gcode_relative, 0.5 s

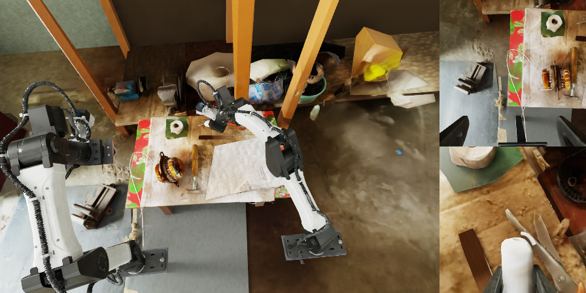R 524 4 40, 32 42 -85, 88 -46 10, 30. L 275 350 302, 47 -1 -88, -2 -100 0, 94. Camera -85 8 904, 50 -2 -87, -9 -100 -3

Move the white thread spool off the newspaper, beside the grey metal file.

T1 G91 G1 X0.4 Y-0.2 Z-12.3 A-0.1 B0.1 C-0.1 S5.1
